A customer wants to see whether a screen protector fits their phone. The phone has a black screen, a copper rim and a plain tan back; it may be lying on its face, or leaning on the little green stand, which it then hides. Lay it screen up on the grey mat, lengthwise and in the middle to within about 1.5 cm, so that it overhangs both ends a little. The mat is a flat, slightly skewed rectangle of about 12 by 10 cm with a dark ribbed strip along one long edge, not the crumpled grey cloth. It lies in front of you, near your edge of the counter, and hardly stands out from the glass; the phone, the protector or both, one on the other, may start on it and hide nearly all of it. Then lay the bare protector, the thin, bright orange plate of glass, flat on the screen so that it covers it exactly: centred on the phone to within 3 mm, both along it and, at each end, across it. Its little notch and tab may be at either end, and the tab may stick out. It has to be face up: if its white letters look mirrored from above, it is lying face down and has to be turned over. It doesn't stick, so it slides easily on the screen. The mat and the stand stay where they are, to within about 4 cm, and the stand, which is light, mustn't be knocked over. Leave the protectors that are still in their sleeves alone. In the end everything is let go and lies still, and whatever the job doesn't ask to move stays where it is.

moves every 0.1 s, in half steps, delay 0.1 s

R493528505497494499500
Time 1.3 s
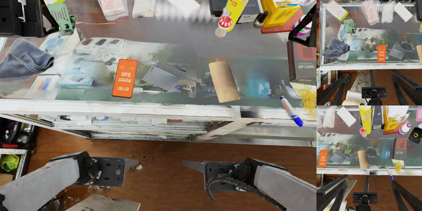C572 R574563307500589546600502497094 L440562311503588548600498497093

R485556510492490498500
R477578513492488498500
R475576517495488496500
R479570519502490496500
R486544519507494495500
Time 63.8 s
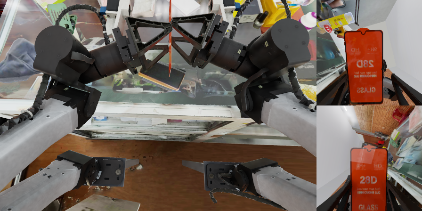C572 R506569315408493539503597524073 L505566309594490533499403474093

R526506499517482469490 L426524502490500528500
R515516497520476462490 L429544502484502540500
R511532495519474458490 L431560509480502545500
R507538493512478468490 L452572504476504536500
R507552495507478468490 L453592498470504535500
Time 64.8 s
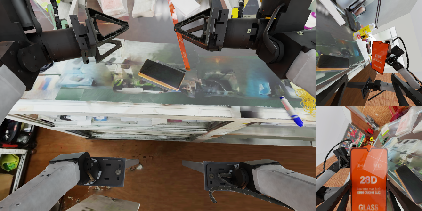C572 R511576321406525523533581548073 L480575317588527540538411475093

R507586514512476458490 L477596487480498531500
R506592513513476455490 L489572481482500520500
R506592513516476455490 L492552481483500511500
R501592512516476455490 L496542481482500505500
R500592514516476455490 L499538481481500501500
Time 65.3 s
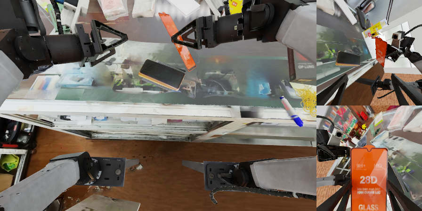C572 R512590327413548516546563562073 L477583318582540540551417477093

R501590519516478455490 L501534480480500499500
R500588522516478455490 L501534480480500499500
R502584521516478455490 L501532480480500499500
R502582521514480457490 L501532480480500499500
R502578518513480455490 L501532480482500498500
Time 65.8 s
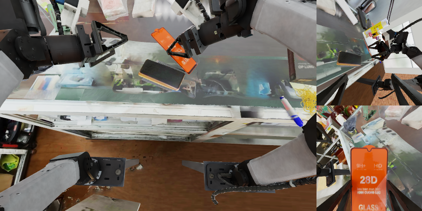C572 R510605331429569511550539577073 L476584318582541541552418477093

R501578516513482455490 L501532480482502498500
R502572513514482454490 L503532479482502498500
R505568511514482454490 L502530482482500498500
R507560510516482455490 L501530480481500496500
R508554509516484455490 L501530480481500496500
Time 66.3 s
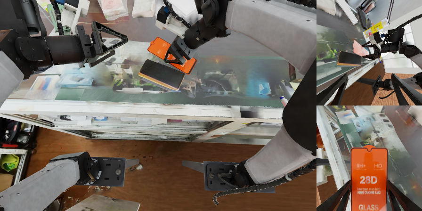C572 R509616334450586513546514588073 L476584318582541541553418477093

R508552502509490467490 L502530482481500496500
R507548500503496479490 L502530482481500496500
R506544498498500489490 L502530482481500496500
R505544497497502495490 L502530482481500496500
R500546490493502497490 L502528482481500496500
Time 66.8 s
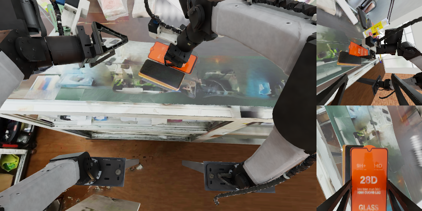C572 R510621335464592517540498592073 L476585317582541540553418477093

R497548485492502498490 L500526483482500498500
R497548485492502498490 L501518487486500497500
R497546485490502500490 L500512490490500500500
R500540486491502501490 L502510492492500498500
R501534487491504501490 L500510493492500498500
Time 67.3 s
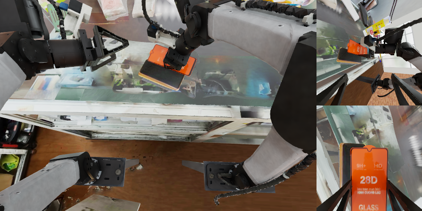C572 R509624335466592518539496592073 L477587316582543538552417481093

R501530487491504501490 L500510493492500498500
R499526488491504501490 L500510493493500500500
R499526488489504502490 L500510493493500500500
R501526487489504502490 L500510493493500500500
R501526487489504502490 L500510493493500500500
R501526487489504502490 L500508493494500499500
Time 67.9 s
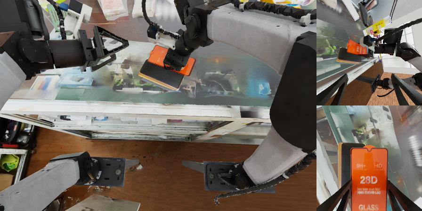C572 R509625335466592518539496592073 L477587316582543538552417481093

R501526487489504502490 L499508496
R501526487489504502490 L499506496
R501524487489504502490 L501506497
R500518490492502503490 L501506497
R498506494495502503490 L501504497
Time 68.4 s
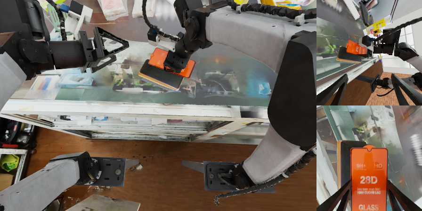C572 R510628334467593516539498592073 L477587315582543538552416483093

R496500498 L499504498
R496500498
R496500498
hold
hold
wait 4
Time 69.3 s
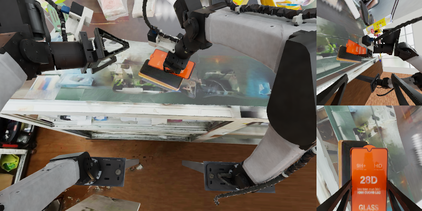C572 R509628333466593515539500592073 L477588315582543537552416483093

hold
hold
hold
R485500489
R471500479
R474500479
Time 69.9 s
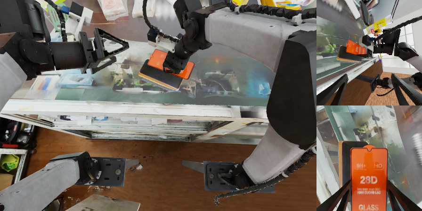C572 R508629333465593514540501592073 L477588315582543537552416483093

R473498478
R478496486
R481496486
R480492489506502498490
R485490493507502500490
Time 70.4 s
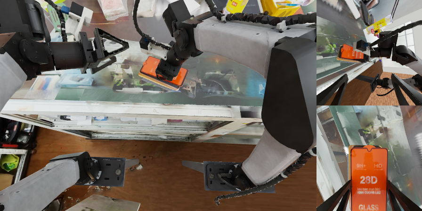C572 R502631327465593511539503592073 L477588315582543537552416483093

R490486500509502499490
R496490501509502499490
R498492504509502499490
R498496504509502499490
R499492506509502499490
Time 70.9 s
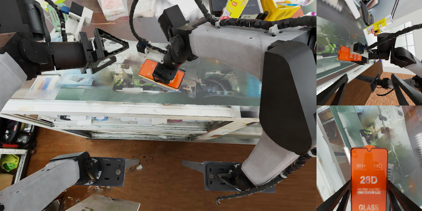C572 R500633326464593512539503592073 L477588315582543537552416483093

R501492502506500498490
R503492501
R503492501
R503490501
R502492499
R501492502
R503490501
R503492501
R503490501
R503492501
R503492501
R503492501
R500486500504500495490
R500480500503502493490
R500480500503502493490
R500480500
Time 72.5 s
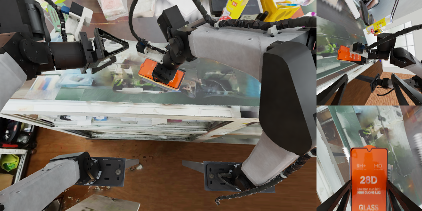C572 R500633326465593514540502592073 L477588315582543537552416483093

R500480500
R499478503
R499478503
R499478503
R499478503
R499478503
R499478503
R499480503
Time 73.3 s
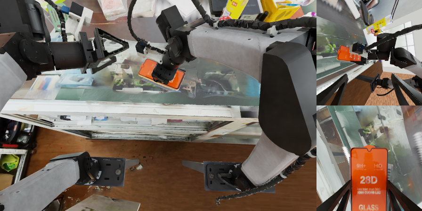C572 R500633326467593513540502592073 L477588315582543537552416483093

R499482506
R497482507
R497484507
R497486507507500503490
R498486508507500503490
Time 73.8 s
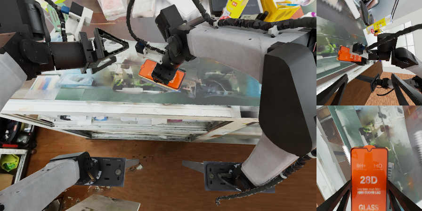C572 R500632325468594512540502591073 L477588315582543537552416483093

R498486508507500503490
R497490507
R497490507
R497490507
R497490507
R497490507
R497490507
R497492507
R499496506
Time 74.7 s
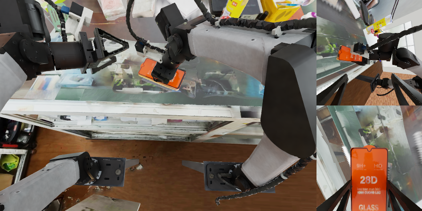C572 R500631326467594514540500591073 L477588315582543537552416483093

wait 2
R502504499
R502504499
R503504498
R502504496
R503504498
R502504496
R502504496
R502506496496500501490
R503508493494502502490
R503508493494502502490
R503508493
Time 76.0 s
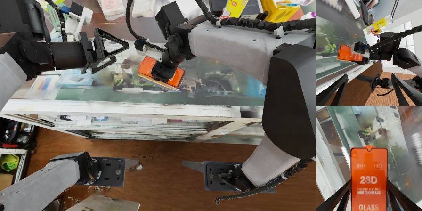C572 R500630327467593516541499591073 L477588315582543537552416483093

R503508493
R501508494
R500508493
R500508493
R500508493
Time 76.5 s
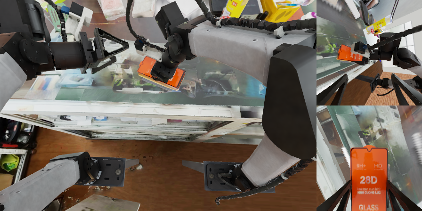C572 R500630326466593515541500591073 L477588315582543537552416483093

R501508494
R501508494
R503508493
R503508493
R503508493
R501508494
R501508494
R502508496
R505512497
R507516495497496499490
R505516497
R503512498
R504508502
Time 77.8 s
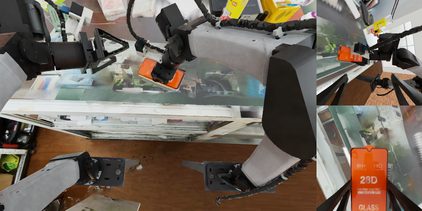C572 R500631325466593514541502591073 L477588315582543537552416483093

R504508502
R504508502
R504510502
R504510502
R504510502
R504508502
R504510502
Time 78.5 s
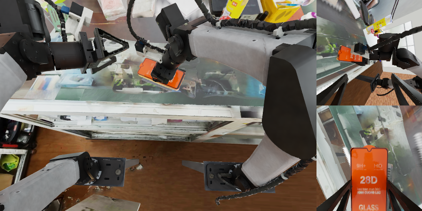C572 R500631325465593513540502592073 L477588315582543537552416483093

R501508502
R501508502
R501508502
R500508500
R500508500
R501510502499502498490
R501510502498504501490
R498510501
R500508500
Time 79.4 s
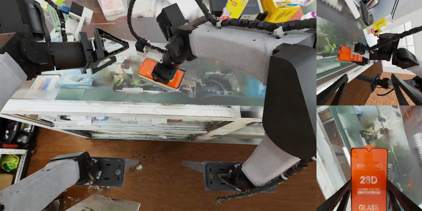C572 R500631325465593514540502592073 L477588315582543537552416483093

R499506503
R499506503
R499506503
R499506503
R499506503
R501506502
R501506502
R501506502
R500506500
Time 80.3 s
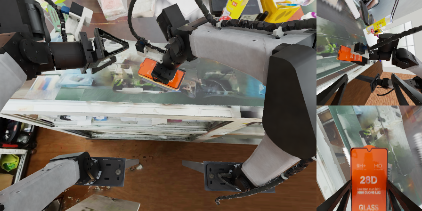C572 R500631326465593514541502591073 L477588315582543537552416483093

R500506500
R500506500
R500506500
R500506500
R500506500499502498522
R500506500499500498522
R500504500499500498515
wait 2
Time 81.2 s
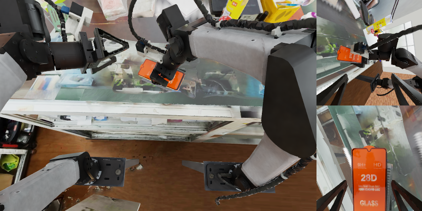C572 R500632326465593514541502591093 L477588315582543537552416483093

hold
R498472504507500503500
R495442511515500507500
R509408492511500505500
R524376471509500503500
R530388462506500501500
R528420464502500499500
R525458469
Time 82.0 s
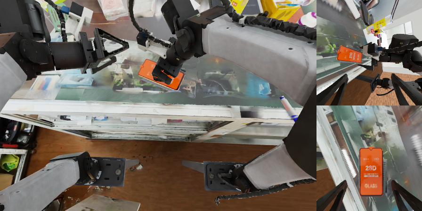C572 R502619323463591517542500591093 L477588315582543537552416483093

R522478473494498495500
R519476475
R519472478
R517468479502498499500
R517468479
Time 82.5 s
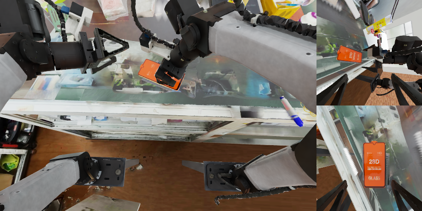C572 R505617319465593514542503591093 L477588315582543537552416483093

R515474480499498498500
R515480483
R511484488
R509482492
R505480494
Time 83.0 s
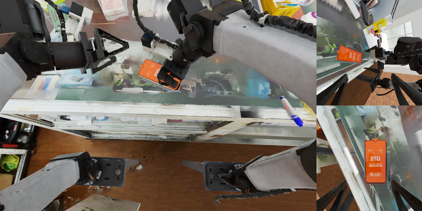C572 R506615317466593512543504590093 L477588315582543537552416483093

R505480494
R504480495
R504480495
R504480495
R504480495
R504480495
R504480495
R504482495
R503486498
R502494499
hold
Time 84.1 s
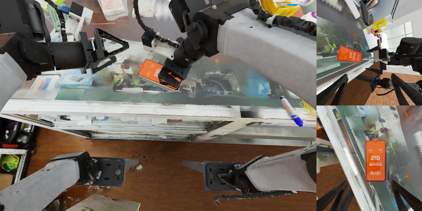C572 R507613317466593513542503591093 L477588315582543537552416483093

hold
hold
hold
hold
hold
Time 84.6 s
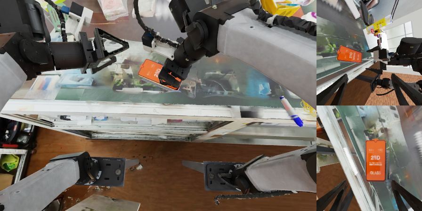C572 R507613316466593513542503591093 L477588315582543537552416483093

hold
hold
hold
hold
hold
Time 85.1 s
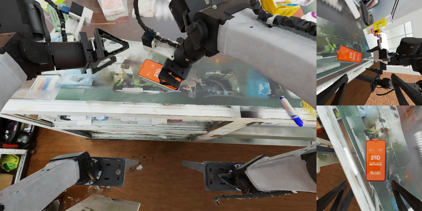C572 R507613316466593513542502591093 L477588315582543537552416483093

hold
hold
hold
hold
hold
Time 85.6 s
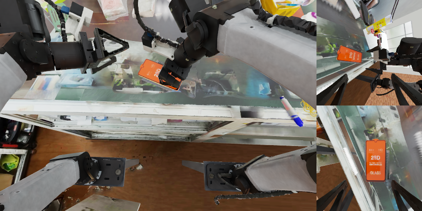C572 R507613316466593513542503591093 L477588315582543537552416483093

done
